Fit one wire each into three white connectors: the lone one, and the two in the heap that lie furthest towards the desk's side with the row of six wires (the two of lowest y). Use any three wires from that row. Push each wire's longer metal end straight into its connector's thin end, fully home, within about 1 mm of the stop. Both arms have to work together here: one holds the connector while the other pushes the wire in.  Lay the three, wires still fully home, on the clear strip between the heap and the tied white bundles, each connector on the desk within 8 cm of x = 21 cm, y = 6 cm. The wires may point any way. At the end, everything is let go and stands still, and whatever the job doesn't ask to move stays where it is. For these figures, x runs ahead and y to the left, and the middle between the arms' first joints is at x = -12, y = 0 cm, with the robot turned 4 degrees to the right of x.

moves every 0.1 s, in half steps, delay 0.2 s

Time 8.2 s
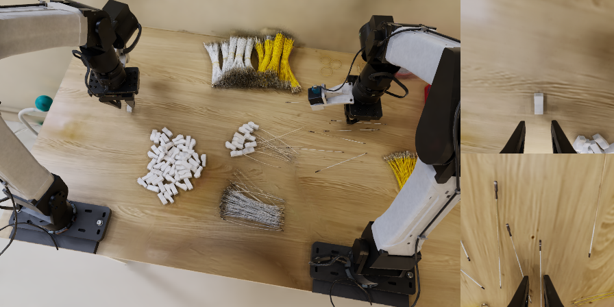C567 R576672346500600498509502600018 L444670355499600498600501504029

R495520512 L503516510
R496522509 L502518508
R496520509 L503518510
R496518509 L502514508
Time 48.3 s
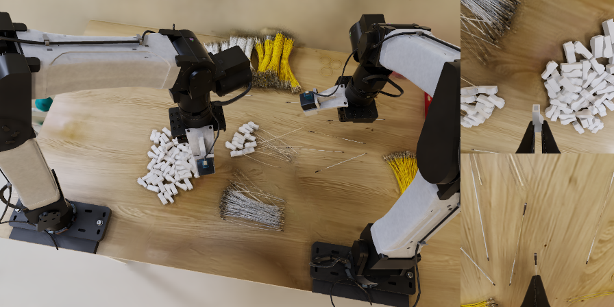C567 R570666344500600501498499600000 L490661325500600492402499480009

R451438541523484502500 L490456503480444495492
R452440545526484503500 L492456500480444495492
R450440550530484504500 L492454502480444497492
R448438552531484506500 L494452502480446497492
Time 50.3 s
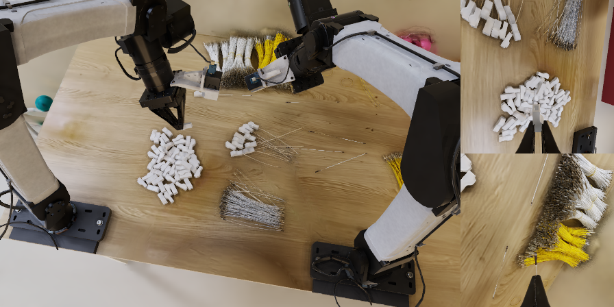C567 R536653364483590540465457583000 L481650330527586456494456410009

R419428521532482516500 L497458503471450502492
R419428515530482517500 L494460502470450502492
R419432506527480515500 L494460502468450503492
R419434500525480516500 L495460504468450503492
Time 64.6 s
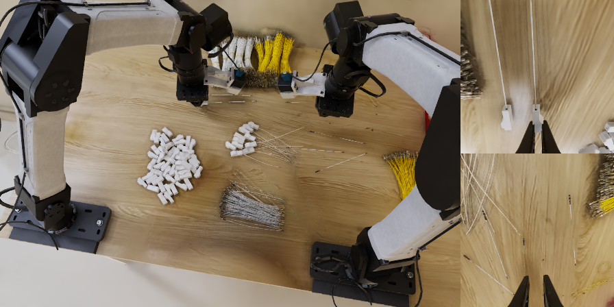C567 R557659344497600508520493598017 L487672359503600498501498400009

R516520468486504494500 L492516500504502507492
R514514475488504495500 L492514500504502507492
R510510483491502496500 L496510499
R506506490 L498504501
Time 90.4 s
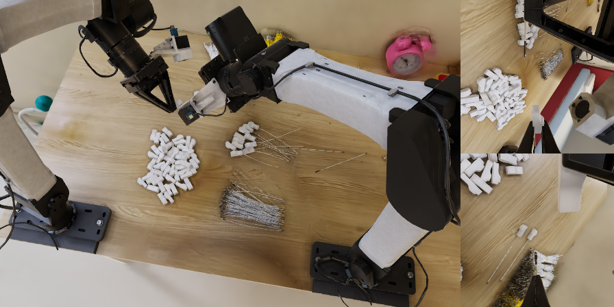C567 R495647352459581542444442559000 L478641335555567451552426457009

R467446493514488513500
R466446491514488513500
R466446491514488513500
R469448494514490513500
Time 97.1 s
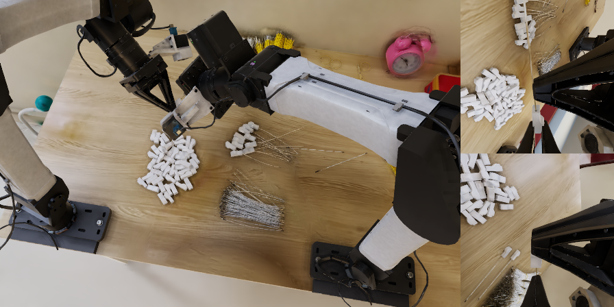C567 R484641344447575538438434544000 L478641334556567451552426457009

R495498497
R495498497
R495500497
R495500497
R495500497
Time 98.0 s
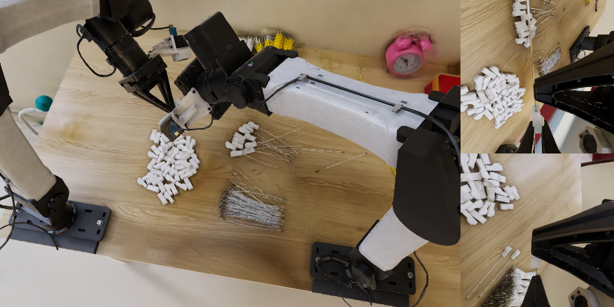C567 R484640344448576539438435544000 L477640334555567451552426458009

hold
R493500496501496502500
R489500491
R489500491
R491500492
R491500492
R491500492
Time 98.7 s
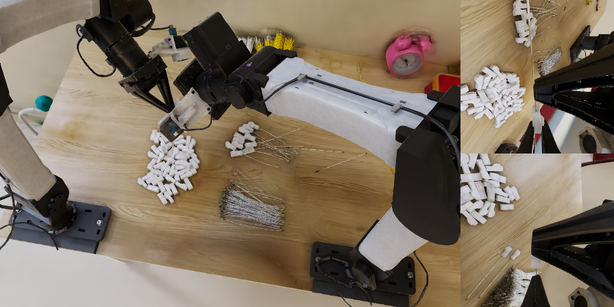C567 R484640344448576539438435544000 L477640334555567450552426458009

R491500492
R491500492
R492500494
R492500494
R492500494
R492500494
R494500493
R495500495
R495500495
R495500495
R495500495
R495500495
R495500495
R495500495
R498500499
R501498502
R501500502499498502517
R501498502499498502517
R503498503501500502512
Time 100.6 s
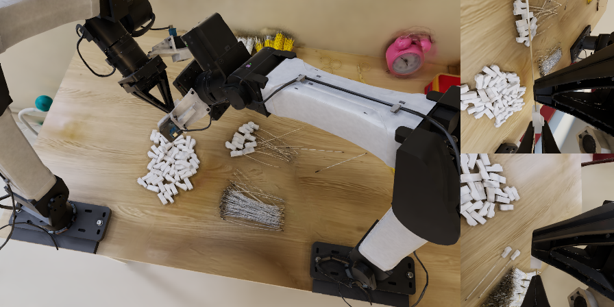C567 R483641343448576539438435543003 L477640334555567451552426457009

R509494516 L491504490496500507492
R509494518 L491504490496500507492
R509492518504504501500 L491504490496500507492
R517472510 L490504493496500507492
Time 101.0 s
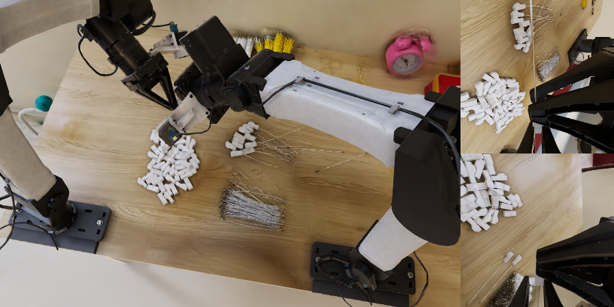C567 R482641342447576536437435543017 L479640335558566452550425456009

R528452503 L490504493496500507492
R548432507504508501500 L492508494498504509492
R568414512504512501500 L493512496503508512492
R573414523506516498500 L491514498504508513492
R585422549510524497500 L489526499508516521492
R597436572510532493500 L484538496510524528492
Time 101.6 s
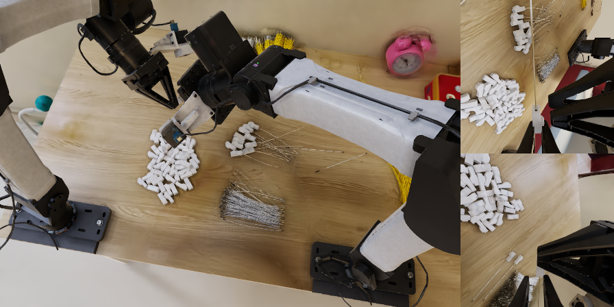C567 R484636338444576533437435543017 L479640336558567453549425455009

R600450575510536491500 L482542497511526530492
R604452581510538491500 L476544496514528534492
R605450578510538493500 L473544499516530535492
R603448577512536492500 L472540497516530533492
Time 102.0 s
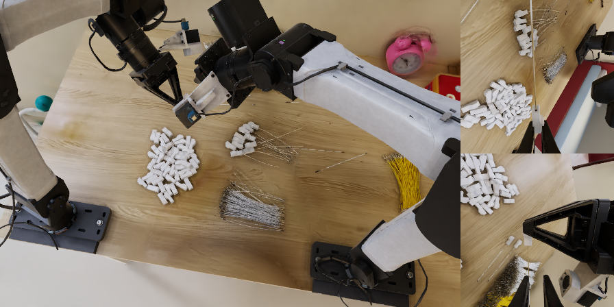C567 R492630344446576536442435549017 L481642338551573454548431445009

R609446575512538492500 L471542500516530533492
R610446571512538492500 L469542501516530535492
R608448565512536490500 L470540502516528533492
R587454550512530490500 L471542506520532534492
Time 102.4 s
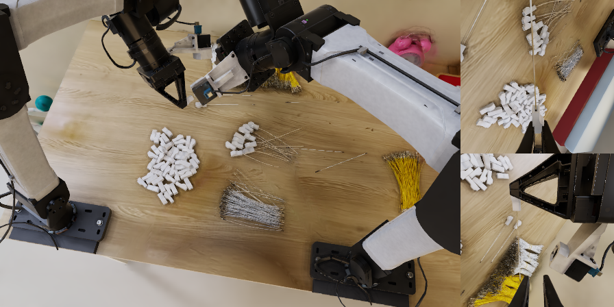C567 R502628352450576542447435555017 L482645340540581457545442432009

R566460535512522490500 L472546510524536535492
R553466526512520490500 L474550518529540535492
R550468523512518490500 L475550522533542534492
R548466524512518490500 L477552527536542531492
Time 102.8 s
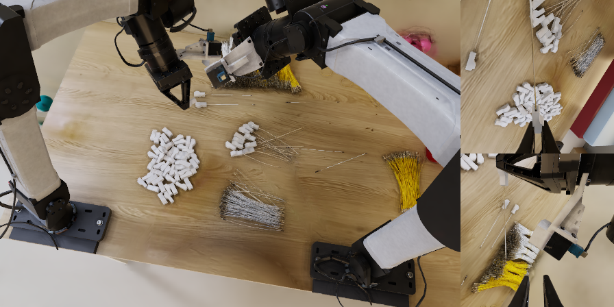C567 R509626357453576545451435559017 L483649341527588462539454420009

R551466525512518490500 L478550531537542529492
R544468523512516490500 L481552537539542528492
R537478521510514491500 L484554538539542528492
R524492512506510492500 L486562539539542526492
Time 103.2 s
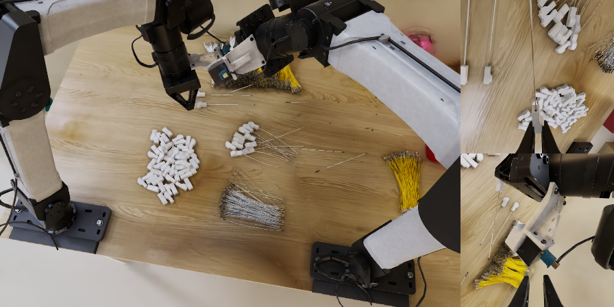C567 R511624357455576547452435559017 L485654345515596475525472407009

R512504507502506493500 L486570539540540524492
R507506504 L479578529529530523492
R503504503 L472576520521520521492
L473568516514512521492
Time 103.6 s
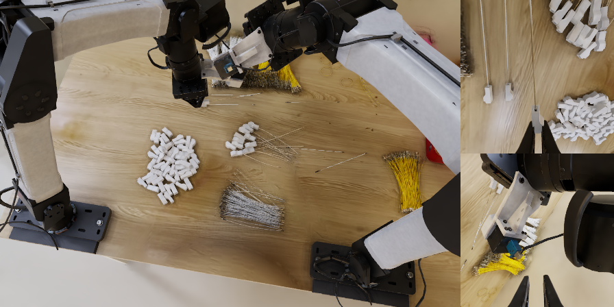C567 R514621359460575552453434559017 L488660349509599492508491401009

L472560510510508520492
R498502501 L473552506507506519492
R498502501 L469548501504506520492
R498502501 L468544497504504520492
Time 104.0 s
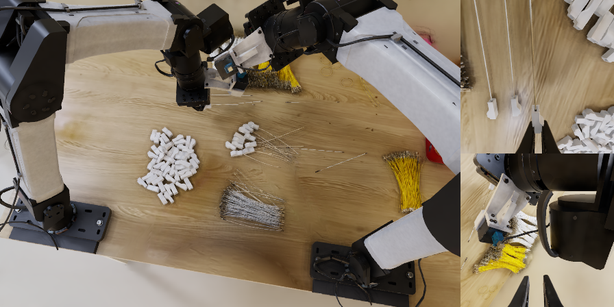C567 R515621359461576553453434559017 L489667352508600498502498400009

L465544495502504520492
L465546493502504520492
L465544493502504520492
L465538493502504520492
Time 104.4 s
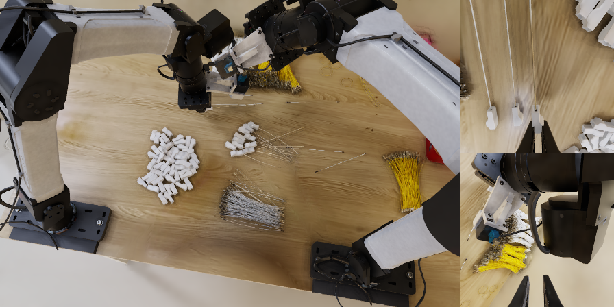C567 R515621359461576553453434559017 L489670353508600500501499400009

L464532491500504521492
L464528491500502521492
R498502499 L462526490500502521492
R498502499 L462526490500502521492
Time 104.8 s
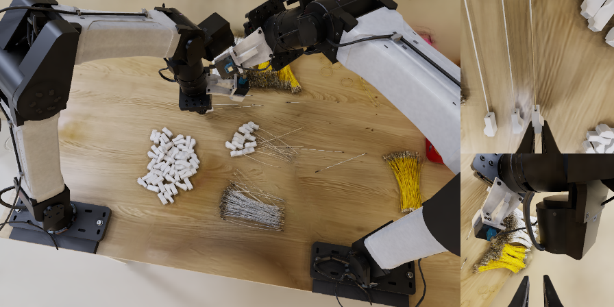C567 R515621359461576553453434559017 L490672353508600500501500400009

L462526490500502521492
L466522491499502519492
L473514493498502515492
L482506495498502509492
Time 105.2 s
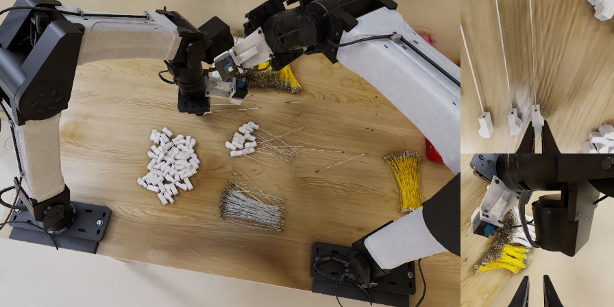C567 R515621359461575552453434559017 L488674353504600501500501400009

L491500496
L495500495
L495500495
L496500495
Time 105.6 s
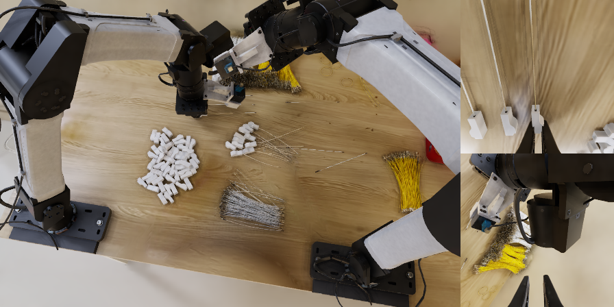C567 R515621359460575552453434559017 L486675352500600500499501400009

L495500495
L496500495
L495500495
L495500497
L495500497
L495500497
L495500497
L497500497
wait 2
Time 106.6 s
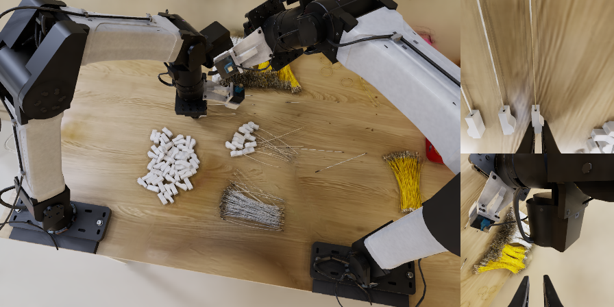C567 R515621359460575552453434559017 L485675352500600500499500400009

hold
L500500500500498500514
L500500500500498500513
L500500500500498500510
L504500507
L504500505
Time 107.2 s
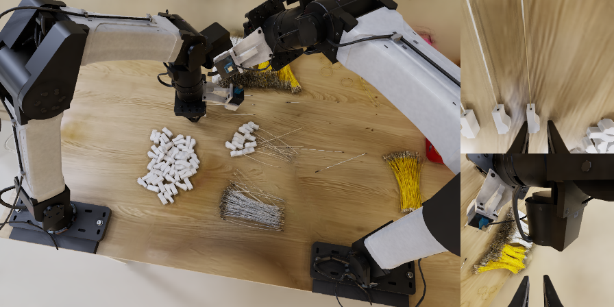C567 R515621359460575552453434559017 L485675351499600498499498400020

L504500505
L504474505
L504448505
L501408504
L507370509505500495500
L493346506507500490500
L469340494507500490500
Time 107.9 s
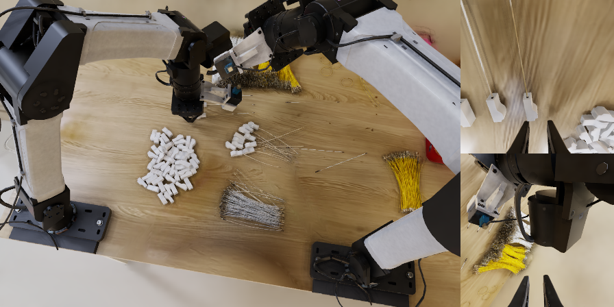C567 R515621359460575552453434559017 L483671350495600496499496400020

L431362478503500495500
L409382472
L418416475
L435448477
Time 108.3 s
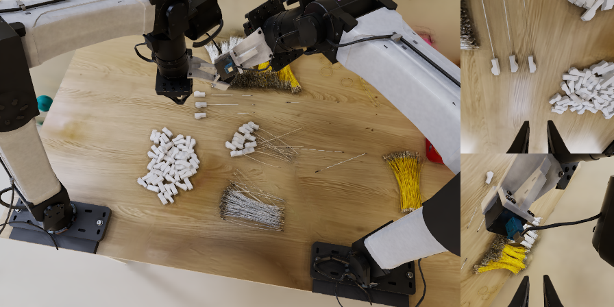C567 R515621359460575552453434559017 L478651349498600500500500400020

L458470483499506498500
L473480491501506496500
L480478497503504495500
L485474500504504493500
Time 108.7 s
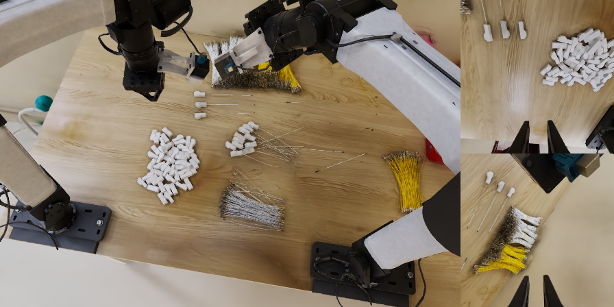C567 R515621359460575552453434559017 L467644345497600498501498400020

L488474501506504492500
L487476499506502492500
L487476499504502493500
L492478502504502493500
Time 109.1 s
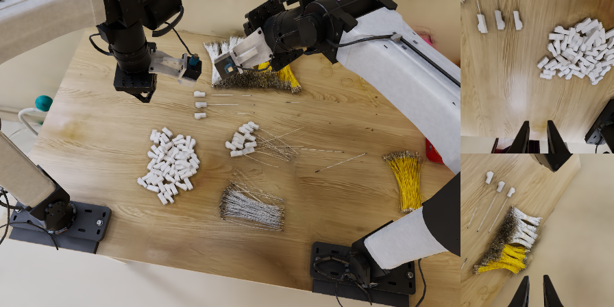C567 R515621359460575552453434559017 L463643344496600498500498400020

L497480505504502493500
L502482506504502493500
L504482505506502492500
L505482505506502492500
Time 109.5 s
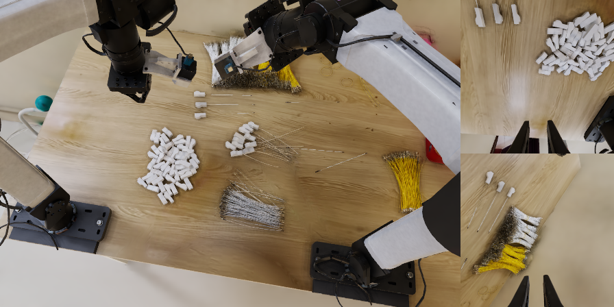C567 R515621359460575552453434559017 L461642343496600497500497400020

L505482505506502492500
L506484507504502493500
L506488507503502495500
L508492506
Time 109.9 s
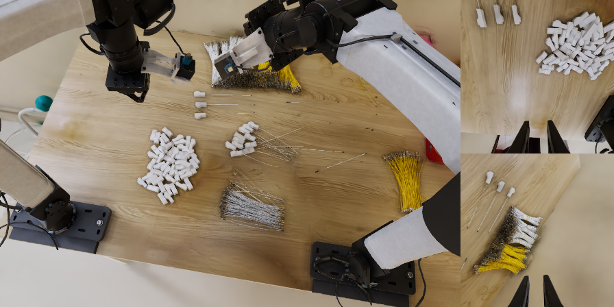C567 R515621359460575552453434559017 L461641343497600499499499400020

L509492504
L507494504
L504498501
hold
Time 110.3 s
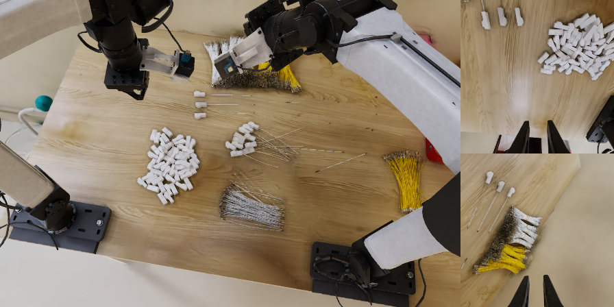C567 R515621359460575552453434559017 L461640344499600500499500400020

hold
hold
hold
hold
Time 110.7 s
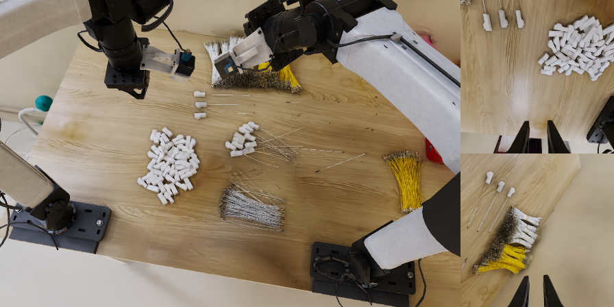C567 R515621359460575552453434559017 L462640344499600500499500400020

hold
hold
hold
hold
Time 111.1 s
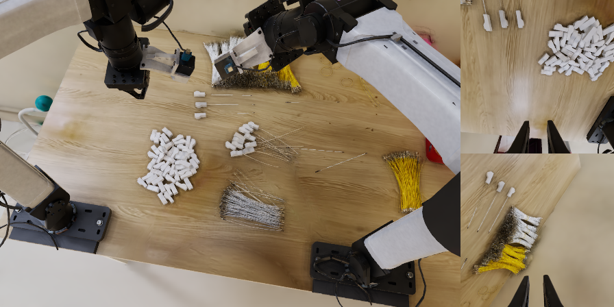C567 R515621359460575552453434559017 L462639344499600500499500400020

hold
hold
hold
hold
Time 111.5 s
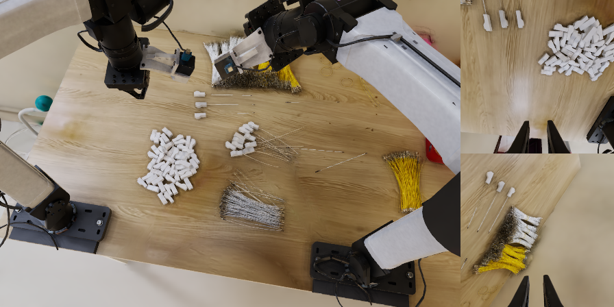C567 R515621359460575552453434559017 L462639344499600500499500400020

done
